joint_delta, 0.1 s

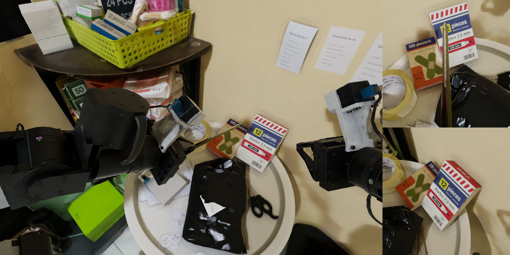R joints 44 42 47 -44 23 17, 218 -188 236, 78 23 -58, 28 -96 0, 44. L joints -52 61 42 -13 -3 7, 222 42 203, 57 -63 -53, -79 -60 -13, 6. Camera -28 12 534, 68 7 -73, 9 -100 -1

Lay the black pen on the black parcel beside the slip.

R500500500500500500501 L494513481531524468494
